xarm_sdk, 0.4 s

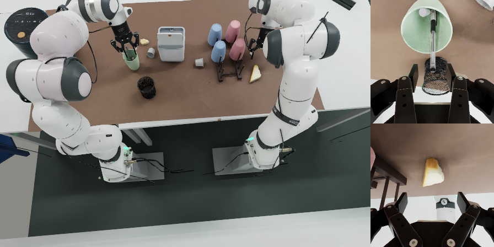R 411 -421 78, -69 16 -71, -23 -97 0, 87. L 453 258 161, -37 -11 -92, 30 -95 0, 44. Camera -221 28 1098, 29 -2 -96, -8 -100 -1
right.set_servo_cartesian([411.3, -420.8, 77.7, -179.8, 44.9, -12.9])
right.set_gripper_position(845)
left.set_servo_cartesian([453.0, 257.6, 160.8, -179.9, 22.5, 17.8])
left.set_gripper_position(427)

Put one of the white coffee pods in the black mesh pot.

right.set_gripper_position(850)
left.set_servo_cartesian([406.8, 216.5, 193.0, -190.0, 16.9, 0.0])
left.set_gripper_position(429)
